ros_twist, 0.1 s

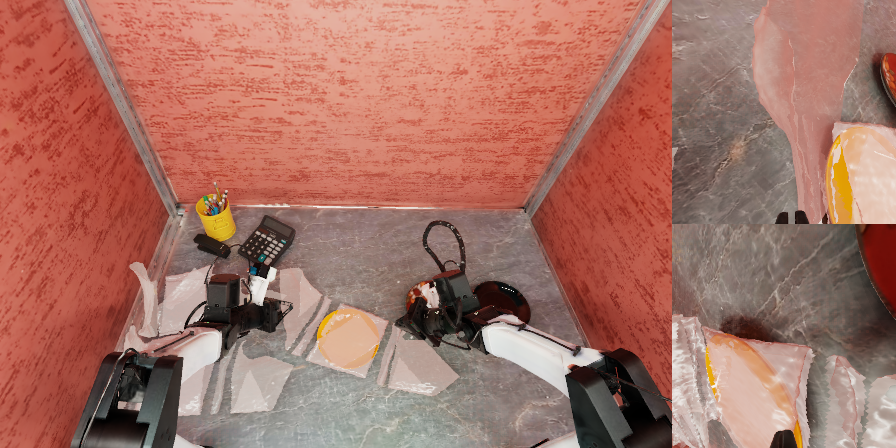R 314 -100 69, 30 60 -74, -33 -66 -67, 0. L 349 169 81, 50 -69 -52, -44 -72 54, 4. Camera -64 66 870, 65 -1 -76, 0 -100 2

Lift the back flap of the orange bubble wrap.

right_twist: {linear: {x: 0.000, y: -0.002, z: -0.004}, angular: {x: 0.00, y: 0.00, z: 0.00}}
right_gripper: {position: 0.000}
left_twist: {linear: {x: 0.000, y: 0.000, z: 0.000}, angular: {x: 0.00, y: 0.00, z: 0.00}}
left_gripper: {position: 0.000}
